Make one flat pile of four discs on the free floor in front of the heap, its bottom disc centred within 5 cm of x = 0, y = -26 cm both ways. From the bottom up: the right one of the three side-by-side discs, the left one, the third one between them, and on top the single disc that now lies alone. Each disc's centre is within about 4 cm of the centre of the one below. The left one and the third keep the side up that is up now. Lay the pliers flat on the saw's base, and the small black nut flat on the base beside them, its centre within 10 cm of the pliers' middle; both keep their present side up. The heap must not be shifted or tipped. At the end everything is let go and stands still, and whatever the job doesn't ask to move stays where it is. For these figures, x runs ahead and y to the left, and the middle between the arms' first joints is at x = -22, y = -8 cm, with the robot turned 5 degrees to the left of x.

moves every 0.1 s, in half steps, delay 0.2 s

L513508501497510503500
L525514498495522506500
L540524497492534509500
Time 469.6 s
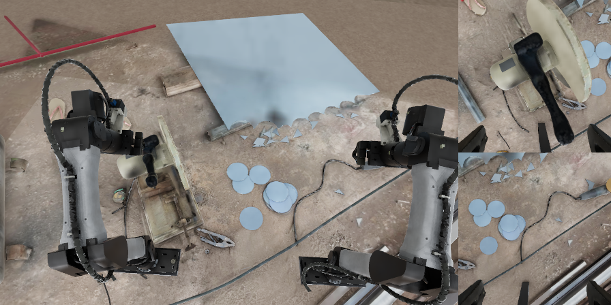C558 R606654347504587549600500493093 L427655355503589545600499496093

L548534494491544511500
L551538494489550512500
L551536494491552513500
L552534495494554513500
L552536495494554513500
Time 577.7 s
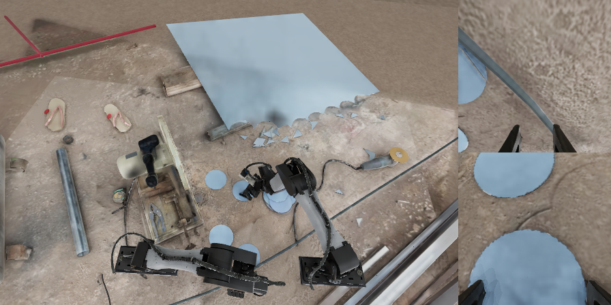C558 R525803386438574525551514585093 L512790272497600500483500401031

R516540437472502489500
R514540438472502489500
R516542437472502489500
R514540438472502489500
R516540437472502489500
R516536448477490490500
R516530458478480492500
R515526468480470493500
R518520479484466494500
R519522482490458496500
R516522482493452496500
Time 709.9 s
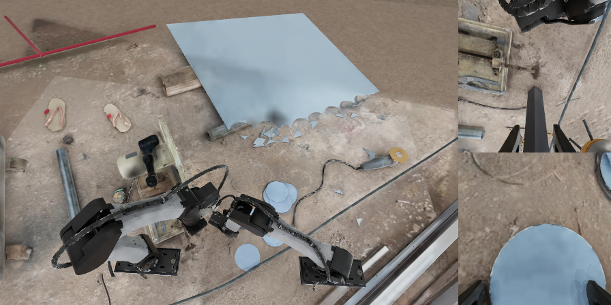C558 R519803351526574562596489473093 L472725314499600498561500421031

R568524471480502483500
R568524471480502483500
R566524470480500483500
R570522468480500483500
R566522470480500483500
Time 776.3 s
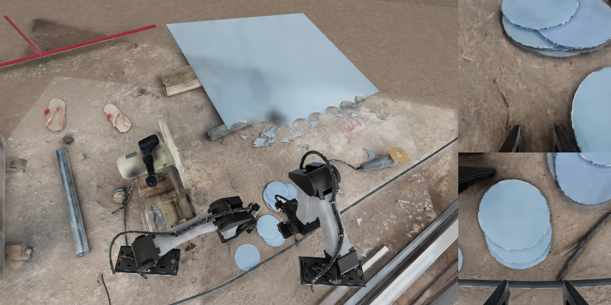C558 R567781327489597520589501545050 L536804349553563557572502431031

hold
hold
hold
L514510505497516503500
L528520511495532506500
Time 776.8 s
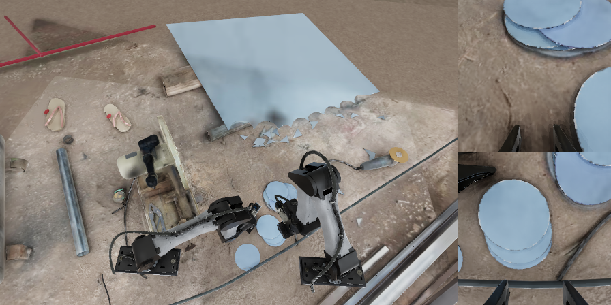C558 R567781327489597520589501545050 L536804350552564557573503431031

L524530494492532509500
L515542468488528511500
L513540440486524509500
L517538432486520507500
L520538425486520507500
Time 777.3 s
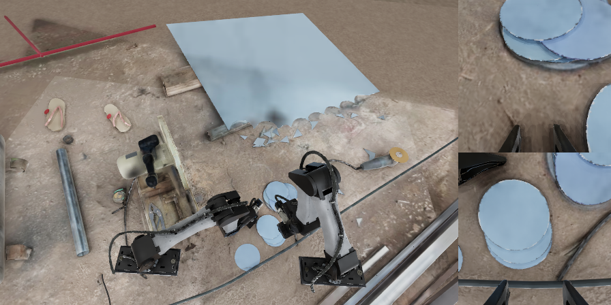C558 R567781327489597520589501545050 L538804355554564554568505427031

L522538421486518507500
L522538421485516505500
L520538422485516505500
L512538431485514505500
L511538433485514505500
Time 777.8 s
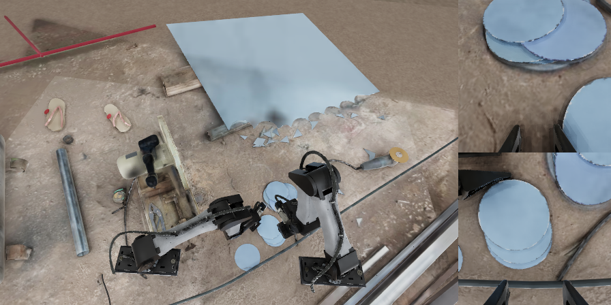C558 R567781327489597520589501545050 L542804351555564553566506425031

L511538433485514505500
L512538431485516505500
L511538433483516504500
L512538431485518502500
L512536431485518502500
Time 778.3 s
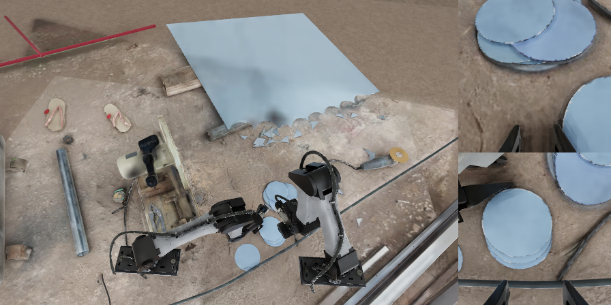C558 R567781327489597520589501545050 L544803348554564554566507425031

L511536433485518502500
L508536436485518502500
L506536441485518502500
L505536443485518502500
L505536443485518502500
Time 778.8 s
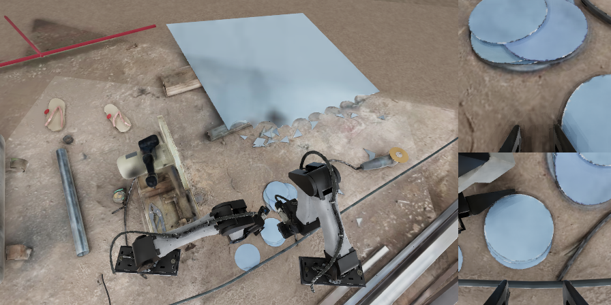C558 R567781327489597520589501545050 L545803346554564554566507425031

L505536443485518502500
L505536443483518501500
L505536443483518501500
L505536443485518502500
L505536443485518502500
L505536443483518501500
L501520472492510501500
L497506497497502500500
L496502505500500500500
L495494503
L490486505
L492464506
L503444505
L510452485491494495540
L522458469485482490540
L525466456481470486540
L520474443479462487522
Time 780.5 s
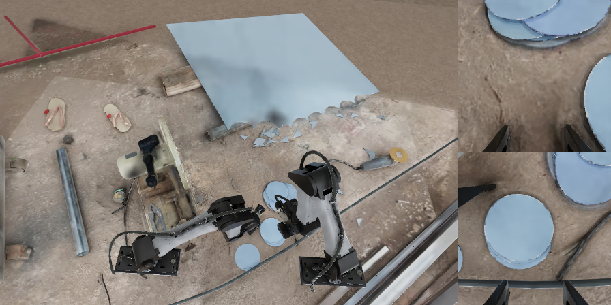C558 R567781327489597520589501545050 L536803346545572553568511427061

R501514508493502496540 L517476435479456487512
R501528517485506492540 L514476432481450489500
R503542524475510489525 L516472427484448491500
R510552516466512484505 L516470424490446494500
R521556489458512482500 L523468422494450495500
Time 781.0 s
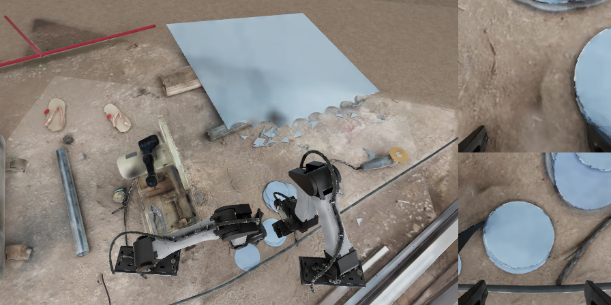C558 R565782332490598519590501544090 L532803334528581552582509443092

R529552467453512480500 L522466421498452496500
R531538453462508483500 L517466419503454497500
R528524447469506486500 L513466421507458498500
R525518447478504489500 L513468442507468495500
R520516456484502491500 L507472450507472495500
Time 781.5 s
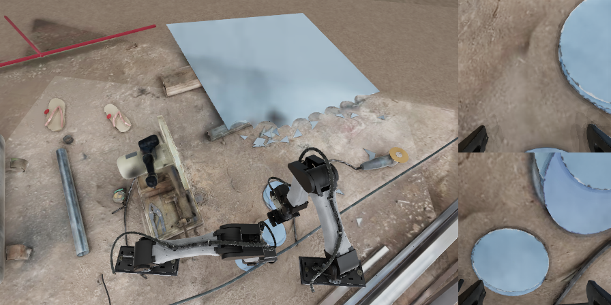C558 R565788340496600507592501538093 L532801318509583555593514465092

R516514466487502494500 L500478455508474497500
R514514469490502494500 L508478457508476494500
R511512475491502495500 L513482458509482492500
R506506487 L503492460508486494500
R501502496 L496498468507488495500
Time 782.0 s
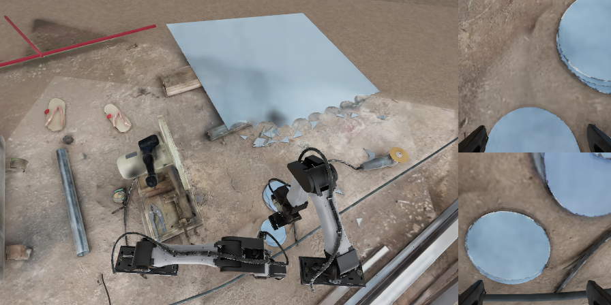C558 R567790335499600500593501537093 L533796309499580560596517479092

L497504473505488494500
L497506476505490494500
L498508475505492494500
L498510472504494495500
L501510474504494495500
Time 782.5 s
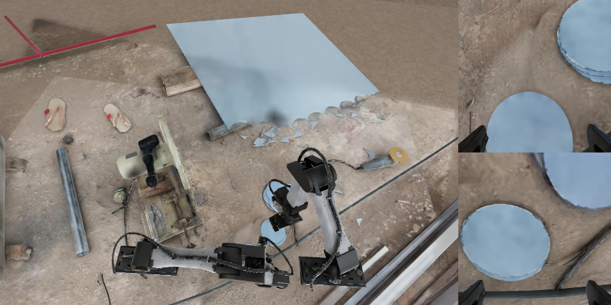C558 R567790334500600499593500536093 L532793304495578563597518485092

L501512480504496495500
L502512486502496494500
L501512490
L504514490
L504514490
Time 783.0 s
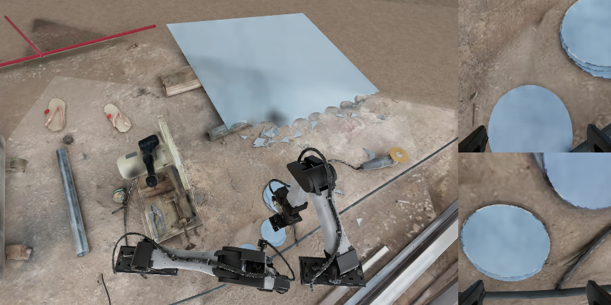C558 R567790334500600499593500536093 L532793302494577564598518488092

L504514490
L505512491
L508508491
L510502495
L510500498
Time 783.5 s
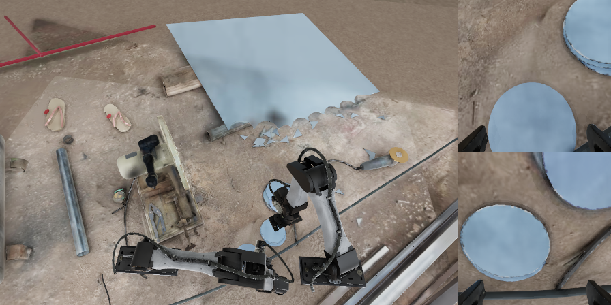C558 R567790334500600499593500536093 L531794301493576564598518488092

L507500501
L506500500
hold
hold
hold
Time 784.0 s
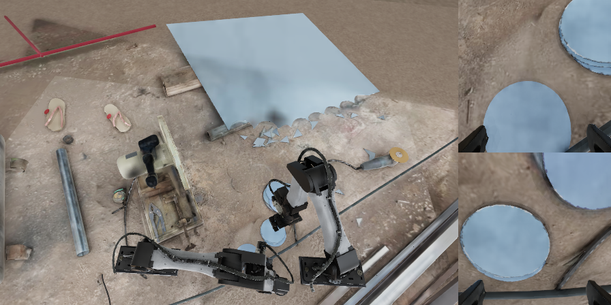C558 R567790334500600499593500536093 L532795300495576564598516489092

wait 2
L501514496499506502500
L504530490499512502500
L504538490500512503500
L502540491500510503500
L504530495502506501500
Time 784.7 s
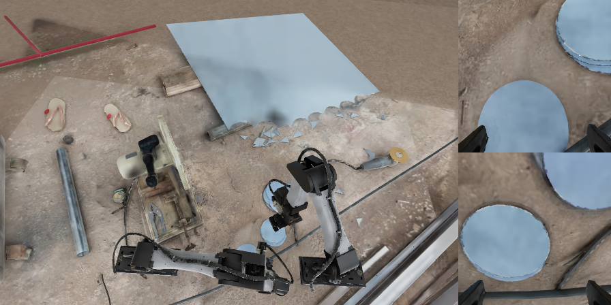C558 R567790334500600499593500536093 L533797300497577564598515487092

L504520498
L506514500
L504512498
L498514496497504503500
L488516495493504505500
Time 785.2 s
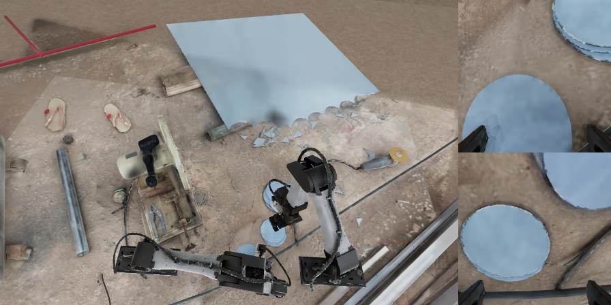C558 R567790334500600499593500536093 L533802300498576565598515485092

L475522492491502508500
L465526491488502511500
L457526492488502514500
L448526492487502515500
L437526493487502518500
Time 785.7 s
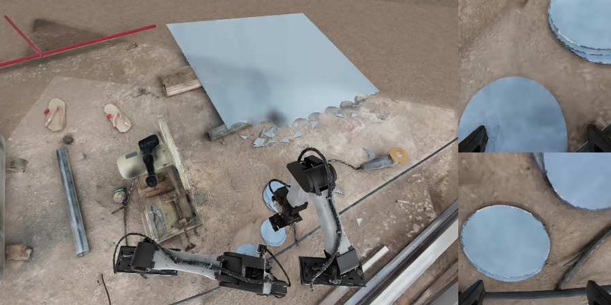C558 R567790334500600499593500536093 L534802300501575566598514484092

L430524495486502519500
L422522495487502521500
L422520495486502519500
L425520495484500521500
L429520493483500520500
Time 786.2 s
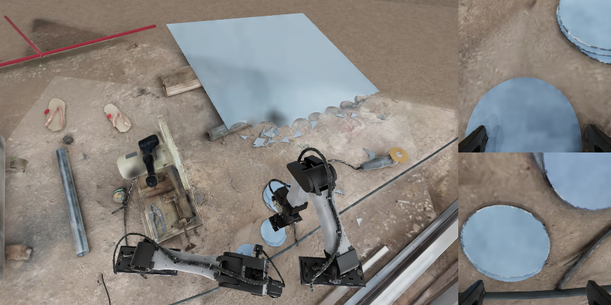C558 R567790334500600499593500536093 L530802301503573568598512483092

L429518493483500520500
L425516495484500521500
L423516497484500521500
L426514496486500519500
L439514494486500519500
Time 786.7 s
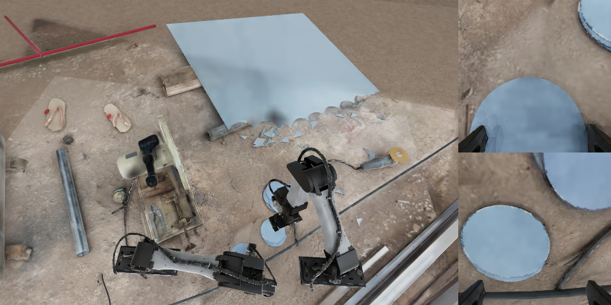C558 R567790334500600499593500536093 L523803302503574567598511483092

L440514496486500519500
L444514494486500519500
L439512494486500519500
L440512496487500521500
L440512496486500522500
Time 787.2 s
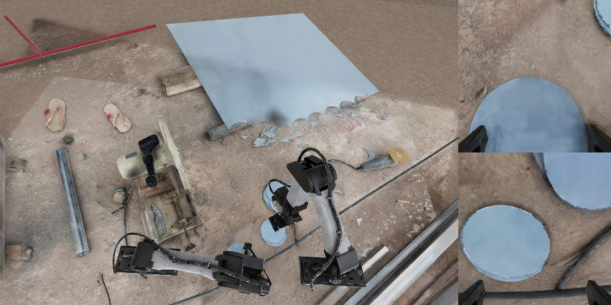C558 R567790334500600499593500536093 L519803302503574567598511483092

L440512496487502521500
L436512497486502522500
L440512496487500524500
L449512495487500521500
L454512495487500521500
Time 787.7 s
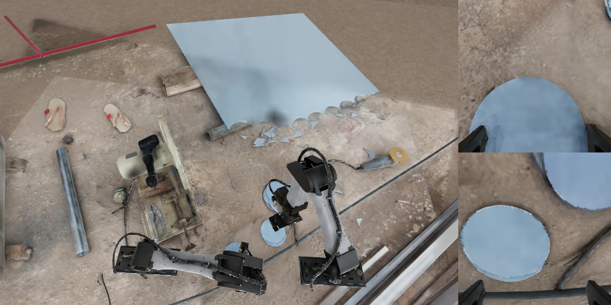C558 R567790334500600499593500536093 L516803303503574567598511483092

L454512495487500521500
L453512493487500521500
L454512495487500521500
L454512495487500521500
L454512495489500522500
L454512495489500522500
L481506497494500510500
L508502499500500500500
L513492498
L514482496
L507462498
L503442500
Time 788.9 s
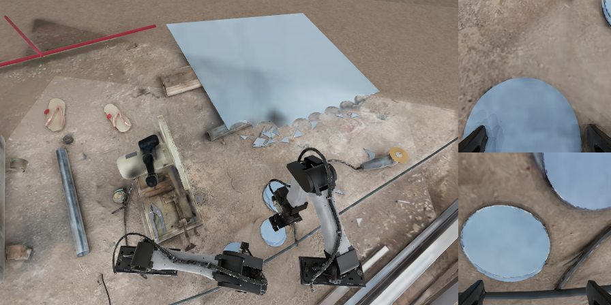C558 R567790334500600499593500536093 L517803302504574567598510483092

L501436487494510513460
L504438474489522519460
L500450463483532525460
L490462457480538533478
R482506490503488503500 L485466450477540536488
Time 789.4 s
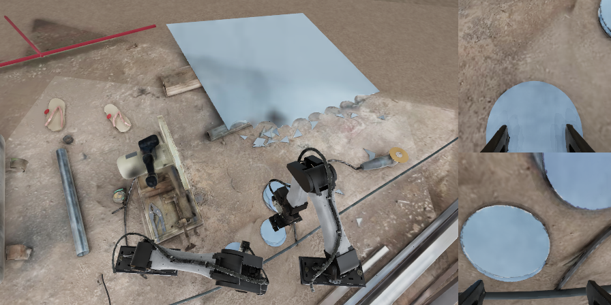C558 R567790334500600499593500536093 L515796302502575566596517479048

R465510480507478504500 L488466450475542534500
R444516464510466506500 L488462450474542533500
R431518458515458508500 L487462448472544532500
R425518458518454510500 L487462448472544532500
R421516466521454513500 L485464447472546529500
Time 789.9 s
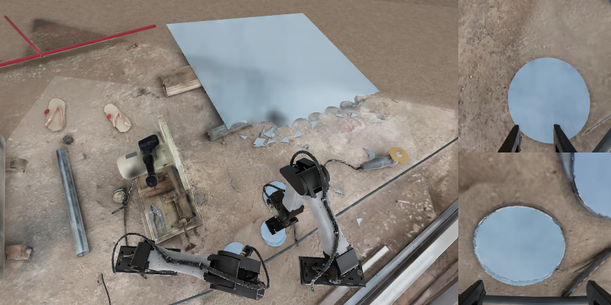C558 R562792331498600502588501547093 L511791295500582558583532455032

R420512470522454517500 L484464446472546529500
R419508474524456521500 L484462446471548527500
R419506471526456522500 L485462444470548525500
R417504467524456524500 L485462444469548523500
R414500468526456525500 L483462443470550522500
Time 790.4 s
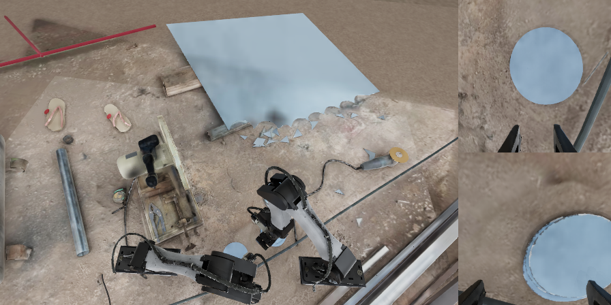C558 R548796320490599510570500572093 L506786288498588547561538431032

R411498468526458528500 L483462443469550521500
R413494466527460529500 L482462445470550519500
R412492463526460531500 L482462445470552516500
R412486463528462532500 L482462445468552515500
R410482464528464535500 L482462442468552515500
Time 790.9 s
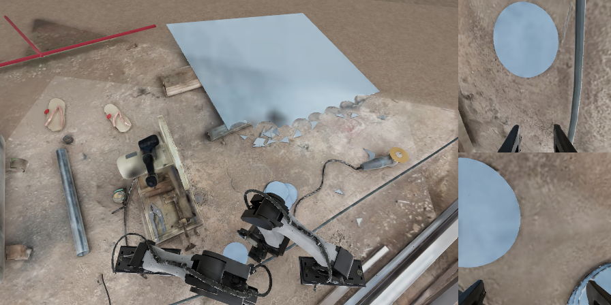C558 R533798310473595516545498589093 L502781281497594535533534412032

R408478465528466538500 L488462441467552511500
R410476466528470538500 L488464441468550509500
R428476482522480533500 L491470452473538506500
R435474486519484530500 L493470454473538503500
R443474490518486529500 L493470454473538503500
